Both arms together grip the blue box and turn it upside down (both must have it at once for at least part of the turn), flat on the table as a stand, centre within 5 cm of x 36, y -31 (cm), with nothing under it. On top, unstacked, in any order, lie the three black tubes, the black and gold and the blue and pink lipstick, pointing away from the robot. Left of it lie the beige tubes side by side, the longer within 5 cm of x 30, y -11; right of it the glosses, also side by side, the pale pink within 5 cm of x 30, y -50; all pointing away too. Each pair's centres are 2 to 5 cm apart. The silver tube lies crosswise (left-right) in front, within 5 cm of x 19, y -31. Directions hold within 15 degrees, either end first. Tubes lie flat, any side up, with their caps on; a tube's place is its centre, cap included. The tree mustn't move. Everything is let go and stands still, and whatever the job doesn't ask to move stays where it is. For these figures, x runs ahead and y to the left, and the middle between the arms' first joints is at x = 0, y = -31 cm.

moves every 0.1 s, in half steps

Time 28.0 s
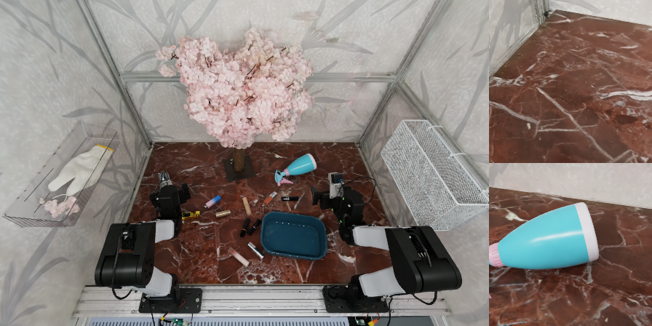C551 R581692378487532594599496515095 L421696378465539585593503537096

R491504501491494489495 L513502495490510506495
R484508500482486478495 L526506489479522512495
R478506502476480470492 L536506486471530517492
R473500505475474466492 L542502485467536519492
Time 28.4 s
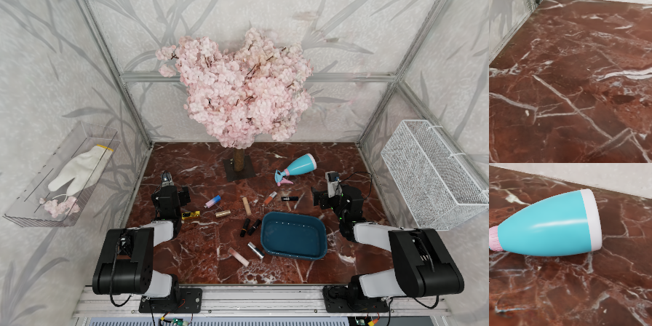C551 R580693379486540591598489519087 L423698376469546584595510530087

R468506500472470463492 L547502486466540520492
R466520494467468464492 L550504487464544519492
R464524491465466465492 L551508484464546519492
R465522488465464465492 L552508481464548519492
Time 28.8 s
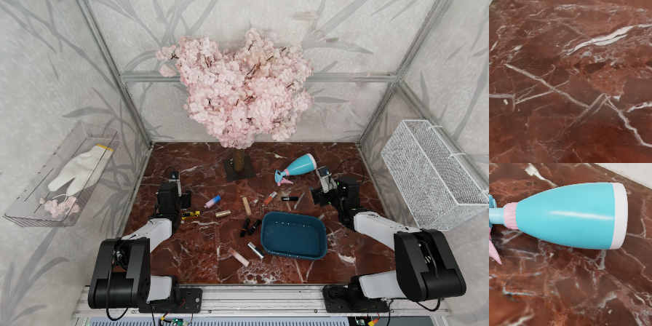C551 R577693380483552584592478532076 L429698374479556580597519512077

R465524488466462466492 L553508480466548518492
R466528485465460467492 L555506479468550516492
R465532484463458468492 L556504481469550514492
R465530484463456468492 L555502479470552513492
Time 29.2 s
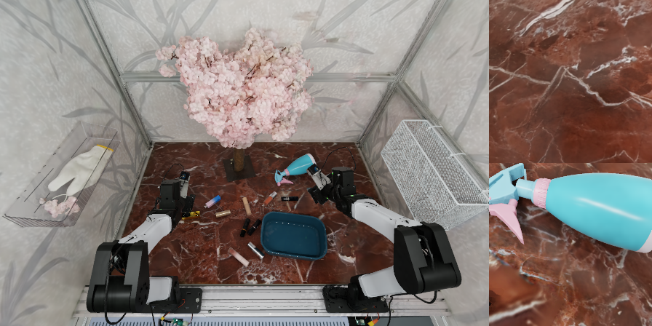C551 R572695381480566572581470550064 L435700371492568573596526486066

R465526484465456472492 L557500478472552512492
R466526481464456475492 L556504477471554510492
R466526478464454475492 L557506474472554507492
R464524477464452477492 L557508474472554507492
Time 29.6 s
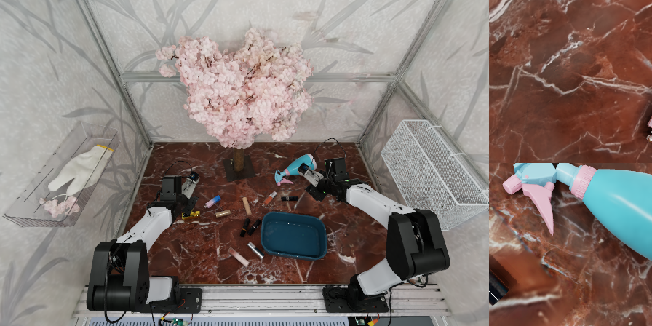C551 R568697382478580556564468570051 L443700369506578563587527459052

R465522476465452479492 L559512470473556505492
R464522475464452482492 L561512469472556503492
R465524472464450482494 L561512469472556500492
R466522469463450485500 L561510469474558499494
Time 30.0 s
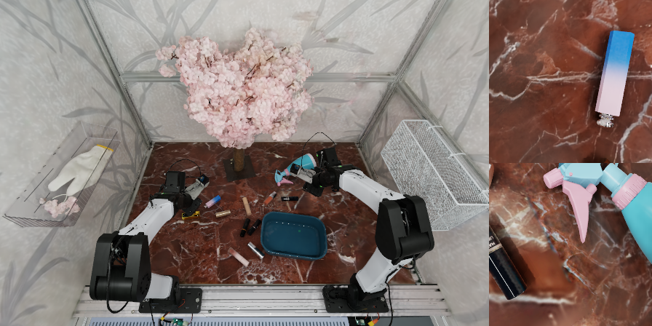C551 R563699383477589540544473586041 L450702366518585549573522435041

R466522469461448486500 L562508468475558496500
R466520466461448488500 L563508465475558494500
R468518465462450490500 L561506466479556492500
R472518461464456493500 L555504468481550491500
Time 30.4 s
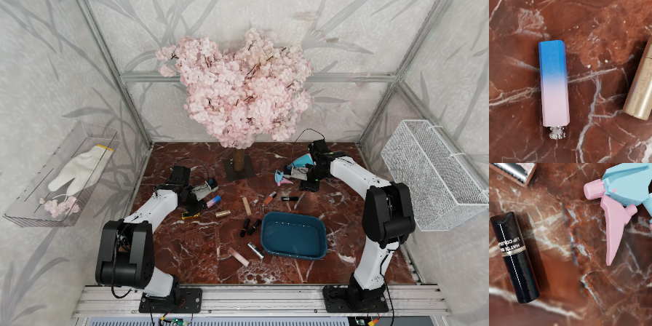C551 R559701384477594523523482596041 L458704363529590533555513417040

R476516459467462496500 L549502469482544490500
R482512462474472499500 L535498477488530491500
R483508463477476500500 L532498479489526490500
R484508468477478500500 L530498480490524492500
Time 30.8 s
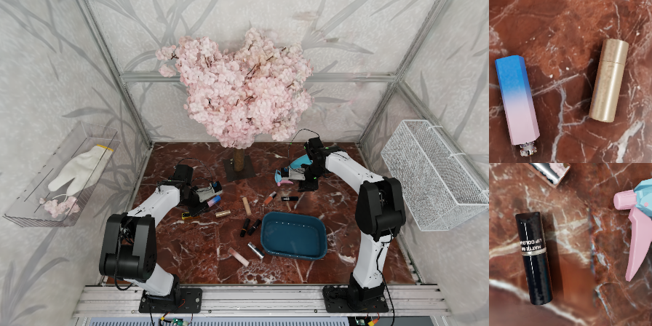C551 R557702382477596514511488599041 L461705360535590525544507411040

R481506472478478502500 L532498484489524490500
R479508473478478502500 L532496484489524490500
R482508469478480502500 L532496484491524489500
R483508471478482502500 L529496483492522491500
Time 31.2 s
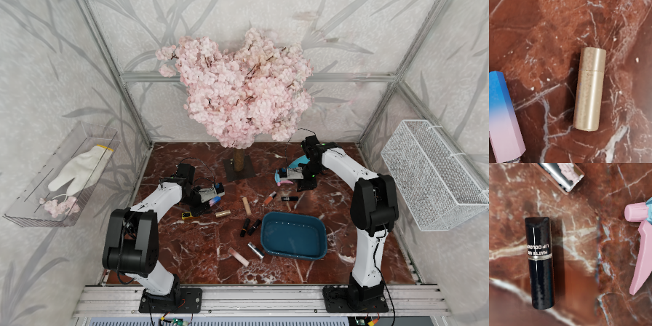C551 R555702383478597507502493600041 L464706359539590518535503407040

R486506471480486502500 L526496485493516492500
R488506472483490503500 L521494488493512492500
R490504471483492503500 L516494491494508494500
R491504473486494504500 L515492494496506493500
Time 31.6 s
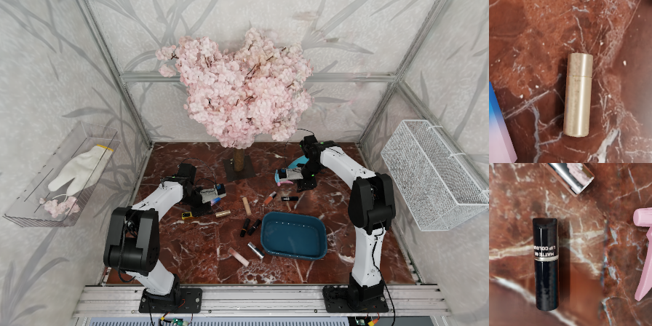C551 R555703382478597504499495600041 L466706358541590516532502405040

R489504474486494504500 L512494493496506493500
R489504474486494504500 L512494493494506494500
R490504478488496503500 L510494494495504496500
R494502485492498502500 L507496496
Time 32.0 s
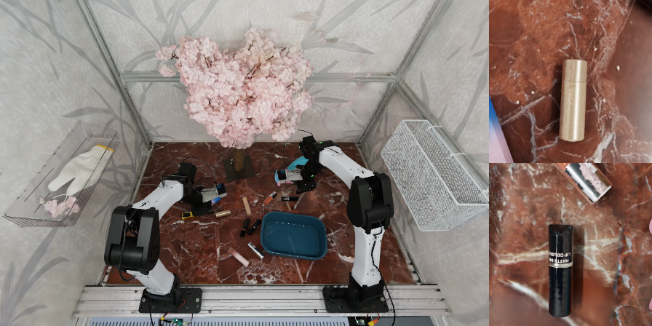C551 R554703380477597500497500600041 L467705358543589514530500405040

R498500492 L504500495
hold
hold
hold
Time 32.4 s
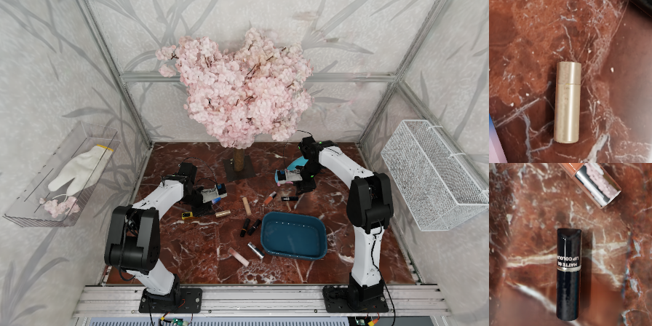C551 R553703379476597497497502600041 L467705357544589513530499405040

hold
R496524500 L512522505500502500500
R490548499500504500500 L524544509500504500500
R487568498500506500500 L533560513502504499500
R483578498500508500500 L533568513503504501500
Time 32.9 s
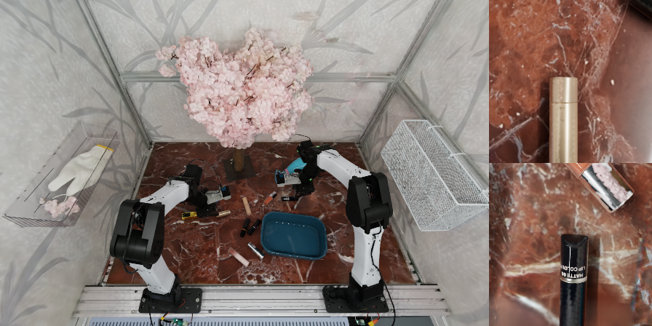C551 R553709377477597497496503600041 L471711358544589510525498403040

R483570503503508501500 L526560513
R485558506504508500500 L521548516
R489544509505506501500 L514538515504494500500
R490536511504506500500 L508532514503494501500
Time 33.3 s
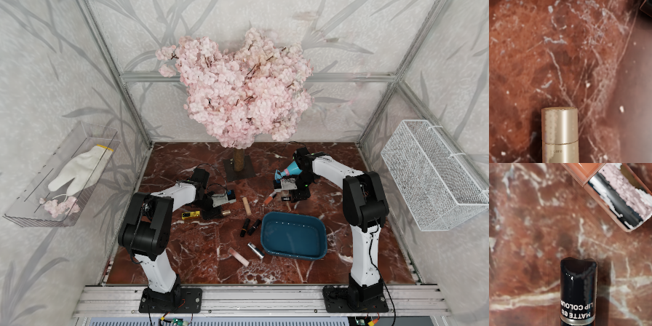C551 R551717377476597497498502600041 L475717359545589510523499403040

R494532506503506501500 L505530509503494501500
R495532503 L506528506501494502500
R497526499 L501522502501494502500
R497520499 L498516501499494503500
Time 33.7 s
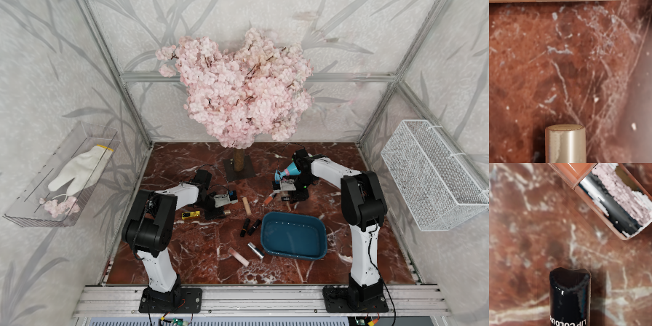C551 R550719378476597499498501600041 L477720361545589510523500403040

R499516498499504498495 L493512500499494503495
R498514497499504498495 L494512497499494503495
R500512496499504498492 L494512497499494503492
R501508497499502498492 L494512497499494503492
